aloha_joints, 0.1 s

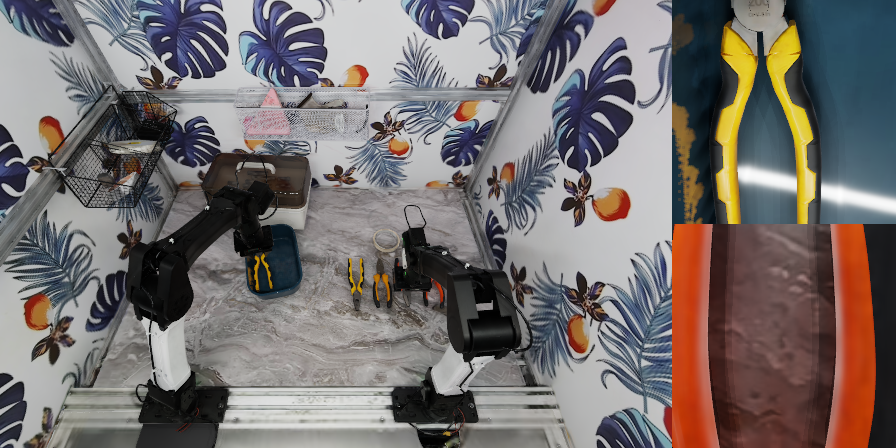R joints 6 97 53 -34 1 5, 318 -282 14, 20 0 -98, 0 -100 0, 56. L joints -22 116 102 -74 -3 -36, 372 162 113, 6 3 -100, 25 -97 -1, 32. Camera -119 -64 882, 62 0 -79, 0 -100 0
[-0.378, 2.026, 1.785, -1.288, -0.046, -0.627, 0.34, 0.098, 1.692, 0.927, -0.595, 0.025, 0.080, 0.60]

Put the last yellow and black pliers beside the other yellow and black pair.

[-0.406, 2.030, 1.650, -1.163, -0.008, -0.663, 0.33, 0.110, 1.621, 1.007, -0.729, 0.026, 0.074, 0.60]
